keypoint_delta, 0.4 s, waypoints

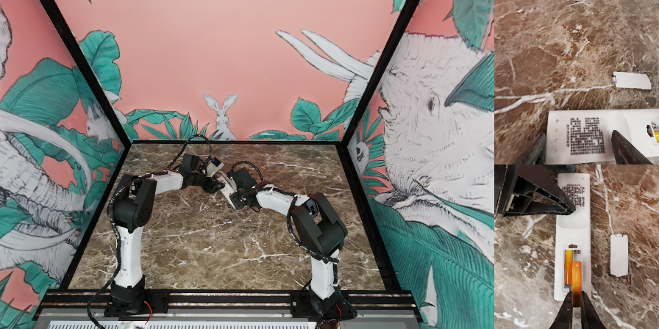R -34 824 494, -31 85 44, 81 -1 58, 9. L -125 853 595, 67 65 35, 57 -16 -80, 64. Camera 880, 0 77 63, 100 0 0

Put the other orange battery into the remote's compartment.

R497510503506501502497501496 L500500500498501504503499497
